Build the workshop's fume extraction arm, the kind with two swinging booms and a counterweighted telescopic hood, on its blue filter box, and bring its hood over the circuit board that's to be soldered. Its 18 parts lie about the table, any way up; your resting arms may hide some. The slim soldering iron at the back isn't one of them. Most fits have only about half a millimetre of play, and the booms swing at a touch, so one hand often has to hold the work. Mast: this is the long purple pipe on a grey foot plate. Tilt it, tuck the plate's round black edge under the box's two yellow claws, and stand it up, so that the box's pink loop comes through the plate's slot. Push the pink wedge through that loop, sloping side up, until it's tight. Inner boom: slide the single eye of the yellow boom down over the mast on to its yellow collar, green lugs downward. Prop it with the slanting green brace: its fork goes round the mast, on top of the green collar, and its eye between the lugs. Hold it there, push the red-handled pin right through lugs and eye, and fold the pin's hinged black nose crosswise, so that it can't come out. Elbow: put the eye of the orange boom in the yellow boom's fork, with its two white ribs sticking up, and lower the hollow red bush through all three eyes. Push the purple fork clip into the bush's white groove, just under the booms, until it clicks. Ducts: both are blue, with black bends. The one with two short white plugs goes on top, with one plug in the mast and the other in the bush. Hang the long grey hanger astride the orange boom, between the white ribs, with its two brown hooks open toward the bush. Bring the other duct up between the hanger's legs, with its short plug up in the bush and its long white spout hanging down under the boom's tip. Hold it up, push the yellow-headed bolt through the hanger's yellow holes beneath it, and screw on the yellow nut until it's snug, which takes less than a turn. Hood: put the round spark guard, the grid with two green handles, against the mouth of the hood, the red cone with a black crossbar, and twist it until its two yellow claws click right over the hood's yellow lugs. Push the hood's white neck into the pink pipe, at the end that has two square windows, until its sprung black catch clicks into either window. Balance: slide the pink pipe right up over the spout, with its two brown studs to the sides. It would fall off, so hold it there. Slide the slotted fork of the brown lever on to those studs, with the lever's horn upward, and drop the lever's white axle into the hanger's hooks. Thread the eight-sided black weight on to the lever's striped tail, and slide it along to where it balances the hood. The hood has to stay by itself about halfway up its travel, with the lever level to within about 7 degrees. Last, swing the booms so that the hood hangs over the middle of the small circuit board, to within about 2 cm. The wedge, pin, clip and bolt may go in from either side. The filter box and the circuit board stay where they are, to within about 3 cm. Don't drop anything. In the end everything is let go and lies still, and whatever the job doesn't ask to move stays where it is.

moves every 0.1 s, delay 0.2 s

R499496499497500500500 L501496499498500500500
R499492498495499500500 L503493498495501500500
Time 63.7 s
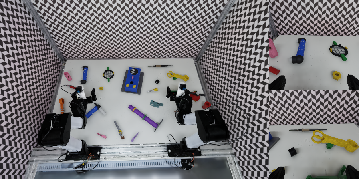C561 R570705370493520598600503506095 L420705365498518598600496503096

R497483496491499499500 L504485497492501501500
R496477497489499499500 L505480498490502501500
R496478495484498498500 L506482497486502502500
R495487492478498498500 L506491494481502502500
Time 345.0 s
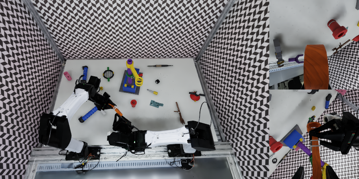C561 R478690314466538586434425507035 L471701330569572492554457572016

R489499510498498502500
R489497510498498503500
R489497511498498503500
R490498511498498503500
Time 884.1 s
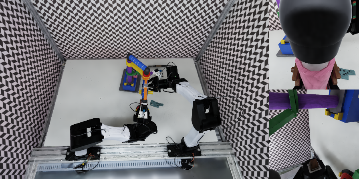C561 R515690361407536508536593498031 L514699332511522597599499489033

R499499493
R499499493
R499499494
R500499497
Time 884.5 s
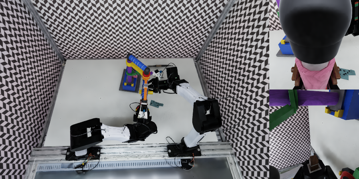C561 R515690360407536508536593498032 L514699332511522597599499489033

hold
hold
hold
R500499500501501500514
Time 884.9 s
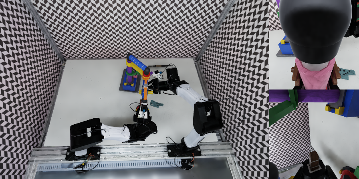C561 R515690358407536508536593498032 L514699332511522597599499489033

R500499500501501500507
hold
R500502501
R500503500
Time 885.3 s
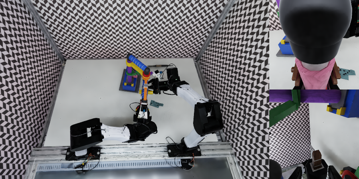C561 R515689358407535509535594500042 L514699332511522597599499489033

R500503500
R500503500
R500503500
R500503500
R500503500
R500502500
R500502500
R500502500
R500502500
R500502500
R500502500
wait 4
R502504501
R503506501
R503506501 L500500500500500500514
R504504501 L500500500500500500514
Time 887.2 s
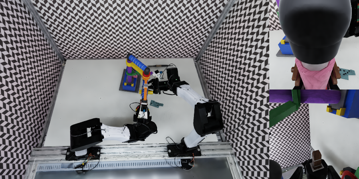C561 R515690358407535509536593499039 L514699332511522597599499489033

R503502501 L500500500500500500513
R503501501
R502501501
R502501501
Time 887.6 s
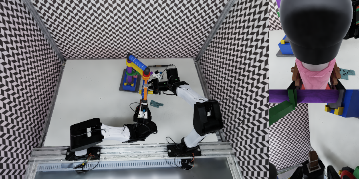C561 R515691358407536509536593498039 L514699332511522597599499489045

hold
hold
hold
hold
